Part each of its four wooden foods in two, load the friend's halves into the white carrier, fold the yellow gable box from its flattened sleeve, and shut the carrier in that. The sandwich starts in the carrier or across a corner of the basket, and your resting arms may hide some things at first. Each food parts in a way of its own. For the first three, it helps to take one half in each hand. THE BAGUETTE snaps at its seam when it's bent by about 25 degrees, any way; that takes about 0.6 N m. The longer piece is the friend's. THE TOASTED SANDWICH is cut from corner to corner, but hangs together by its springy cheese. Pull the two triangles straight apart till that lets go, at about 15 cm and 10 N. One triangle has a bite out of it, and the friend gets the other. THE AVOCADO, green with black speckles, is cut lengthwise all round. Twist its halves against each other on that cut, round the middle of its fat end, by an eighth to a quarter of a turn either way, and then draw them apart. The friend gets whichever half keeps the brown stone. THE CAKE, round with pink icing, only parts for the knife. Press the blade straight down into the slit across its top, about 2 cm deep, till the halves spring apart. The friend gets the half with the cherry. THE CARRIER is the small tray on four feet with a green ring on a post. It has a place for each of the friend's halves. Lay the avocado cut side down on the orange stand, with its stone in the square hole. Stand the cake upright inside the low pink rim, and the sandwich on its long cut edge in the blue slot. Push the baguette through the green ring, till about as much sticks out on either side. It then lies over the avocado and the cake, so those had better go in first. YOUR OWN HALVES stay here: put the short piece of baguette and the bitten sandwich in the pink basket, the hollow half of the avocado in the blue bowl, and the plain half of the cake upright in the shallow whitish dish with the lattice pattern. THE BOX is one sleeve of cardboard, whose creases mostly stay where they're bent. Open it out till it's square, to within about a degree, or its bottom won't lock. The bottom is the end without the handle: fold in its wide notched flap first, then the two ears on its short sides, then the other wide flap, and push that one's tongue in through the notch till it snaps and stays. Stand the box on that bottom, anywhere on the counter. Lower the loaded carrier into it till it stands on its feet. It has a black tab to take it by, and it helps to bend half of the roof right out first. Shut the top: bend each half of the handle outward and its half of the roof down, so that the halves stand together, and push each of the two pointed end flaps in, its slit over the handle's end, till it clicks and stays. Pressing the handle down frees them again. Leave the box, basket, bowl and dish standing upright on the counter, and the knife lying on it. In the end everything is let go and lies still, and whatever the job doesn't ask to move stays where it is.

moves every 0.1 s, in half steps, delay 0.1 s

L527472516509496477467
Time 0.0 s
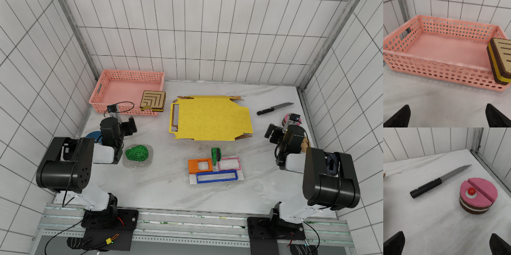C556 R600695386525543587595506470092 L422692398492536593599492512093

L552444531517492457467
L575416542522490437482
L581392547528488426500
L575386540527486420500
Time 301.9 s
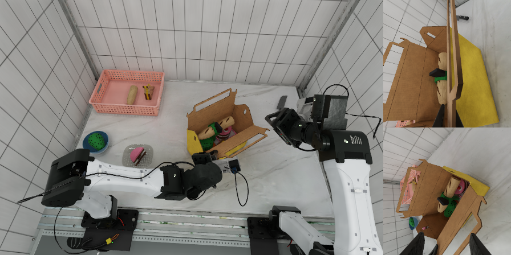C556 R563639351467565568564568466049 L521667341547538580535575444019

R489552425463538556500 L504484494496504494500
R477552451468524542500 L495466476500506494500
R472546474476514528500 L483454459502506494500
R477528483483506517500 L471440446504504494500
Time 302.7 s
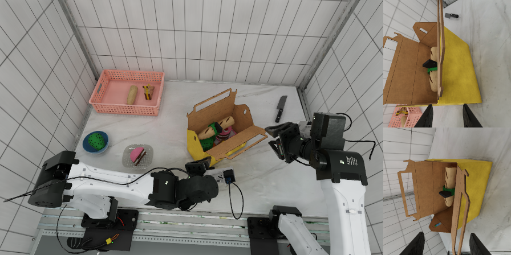C556 R560645345462563568536578448049 L515665331547544576530573439044

R498518474486502503500 L430448510530496568500
R498518474486502503500 L441438522522494567500
R498518474486502503500 L452426535514488563500
R498518472486502503500 L487414555496480528500
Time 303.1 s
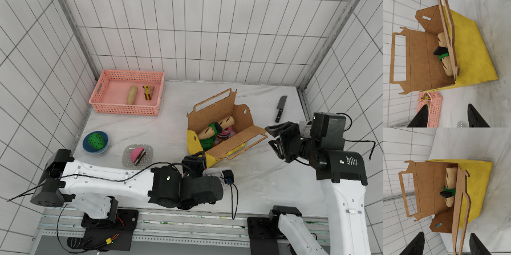C556 R560645345462563568536578448049 L509659332532549581511583446050

R498518472484500503500 L506418568482472497500
R498518472484500503500 L520432571472470472500
R498518472486500503500 L534444564465472456500
R496518470486500503500 L544450559465476448500
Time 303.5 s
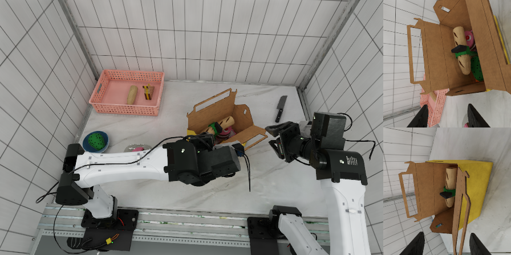C556 R561645345463563568536578448049 L512646344519555581523578442050

R496518470486500503500 L550450561464476440500
R496518470486500503500 L550446565466478436500
R496518470486500503500 L548444569466480434500
R496518470486500503500 L543438576468482432500
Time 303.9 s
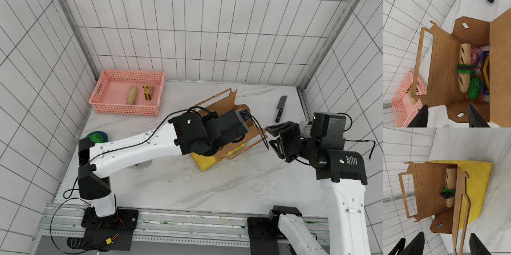C556 R561645345463563568536578448049 L520640356523562575554556437050

R496518470486500503500 L537436580468484430500
R496518472486500503500 L519434587468488430500
R496518474486500503500 L506430592466494432500
R497516480488500501500 L468444568467514450500
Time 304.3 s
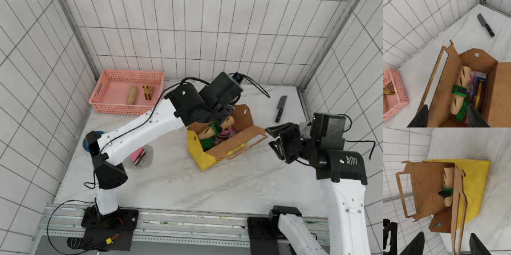C556 R561646344462564567535577446049 L522633372533565569577523441050

R497512482490500501500 L440458542470534466500
R497512484490500501500 L419492483475556491500
R497510486492500500500 L410498435484572505500
R499510486492500500500 L431496412494576506500
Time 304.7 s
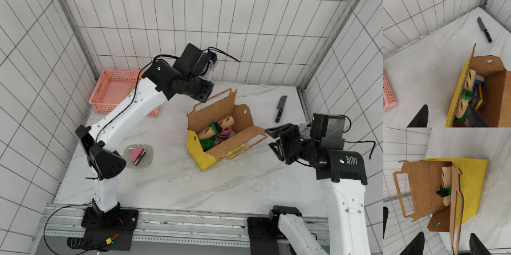C556 R561647344462565566535576445049 L509635385543573554578501437050

R499508486492500500500 L457494412502574502500
R499508486492500500500 L492496442510556497500
R497508486492500500500 L516502469512540495500
R497506486494500500500 L523486489516528493500
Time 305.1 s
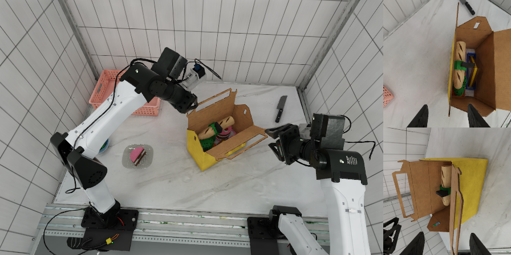C556 R561647344462565566535576445049 L501641374550579535560497420050

R497506486494500500500 L520468497517522489500
R499506486494500500500 L516460499519518489500
R499508486494500500500 L514462497517516491500
R499508486494500500500 L512464497517514491500
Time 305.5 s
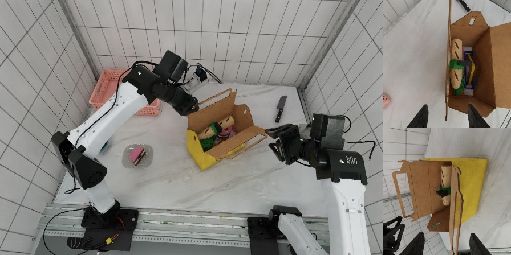C556 R561647344462565566535576445049 L502643374552579533557497418050

R497508486494500500500 L510464497515514491500
R497508488492500500500 L508464498515514491500
R497508488492500500500 L510464497516514493500
R499508488492500500500 L510464495516514493500
R499506486494500500500 L510464495516514493500
R499506486 L508464498516514493500
R497506486 L508464498516514493500
R497506486494500500500 L508464498516514493500
R497506486494500500500 L510464497516514493500
R497508486494500500500 L510464497515514491500
R499508488492500500500 L508466498515512491500
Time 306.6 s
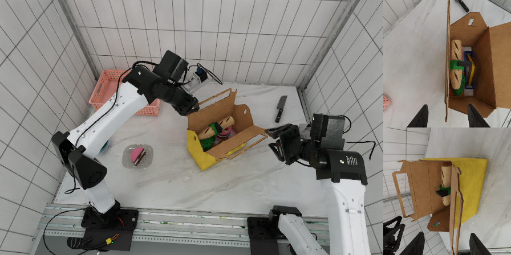C556 R561647344462565566535576445049 L502643374553578533555497417050

R499508488492500500500 L508466498513510491500
R499508488492500500500 L506468496514510493500
R497506486 L506468496512510493500
R497504486 L504468496512508493500
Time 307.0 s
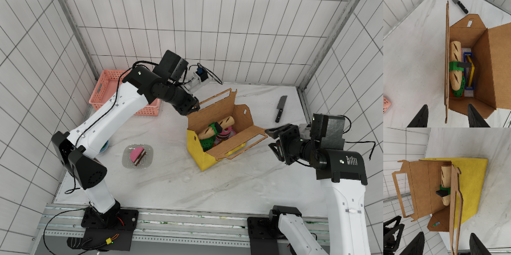C556 R561647344462565566535576445049 L503642374554578533555498416050

R497504488 L504468496512508493500
R497502490 L504468496512508493500
R497500490 L504468496512508493500
R500502492 L504468496512508493500
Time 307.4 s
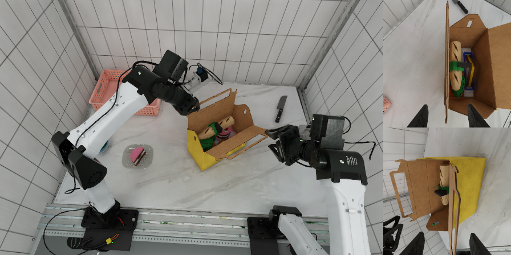C556 R561647343462566565535575444049 L503642374554578533554498416050

R500502492 L504470496512508493500
R500502492 L502472496510506493500
R500500492 L502480498508504496500
R500502492 L502488500
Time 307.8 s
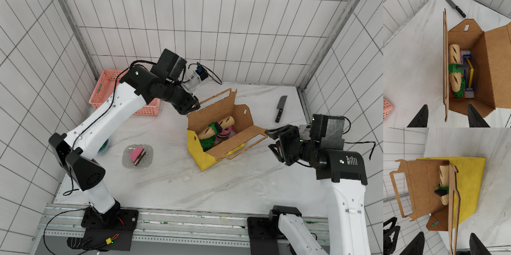C556 R561647343462566565535575444049 L503639373556575534552500415050

R500500492 L502494500
R497500490 L502496500
R500500492 L500496500
R496518496508498506500 L507506512496500494500
R494536502519498513500 L513516523490500493500
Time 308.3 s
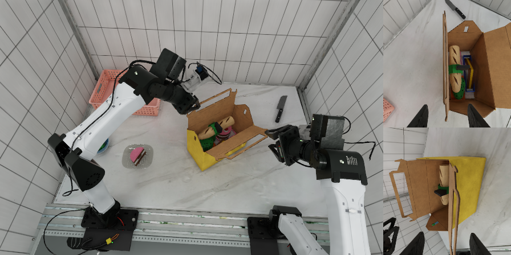C556 R561648343462566565535575444049 L503639373557575534552500414050

R487544511519498513500 L522528527490500493500
R483524521519496511500 L526536528490498495500
R482500533521496509500 L528538524492498496500
R486496529514496507500 L521530517494498496500
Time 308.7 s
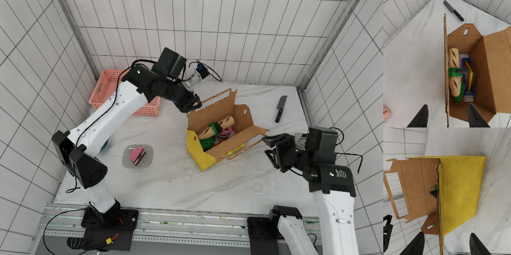C556 R560656343460560569531580448049 L505640376559574532551496414050

R487496523510498505500 L519532513494498498500
R487494519508498504500 L519536513494498500500
R485500519 L519538513494498502500
R489506519 L517542513492498502500
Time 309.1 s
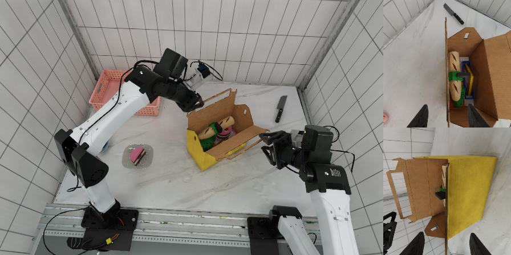C556 R558656346457556571530583452049 L507641377561572533551496414050

R493508518 L517544513492498502500
R495510520 L517544511492498502500
R497508516 L515538509494498502500
R499504512 L512534507494498502500
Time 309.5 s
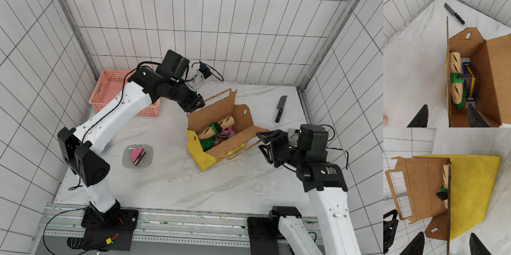C556 R556657348456556571530583453049 L508643379561572533552495414050

R500500508 L512530505494498502500
R500502506 L510528505494498502500
R498502504 L510528503492498504500
R498502504 L508530504492498504500
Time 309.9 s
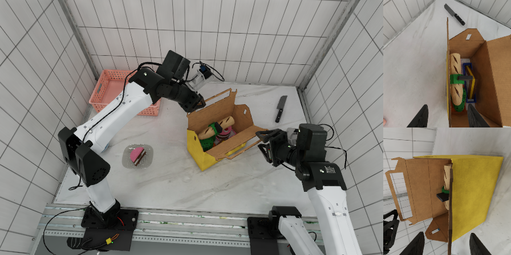C556 R556657349456555571529584454049 L508643379561572533552495414050

R498502502 L508530504492498504500
R500504502 L506526504494498504500
R500504502 L506526504494498504500
R500504502 L506526504494498504500
R500504502 L506526504494498504500
R500504504 L506526504494498504500
L506526504494498504500
L506524504494498504500
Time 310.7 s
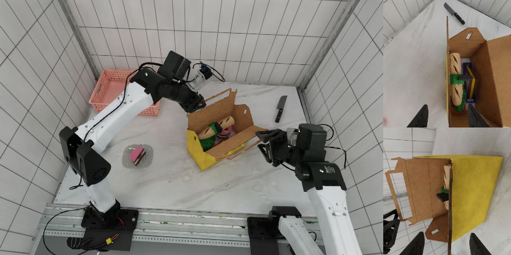C556 R556657349456555571529583453049 L509645379561573532552495414050

L502518504
L500508502
hold
hold
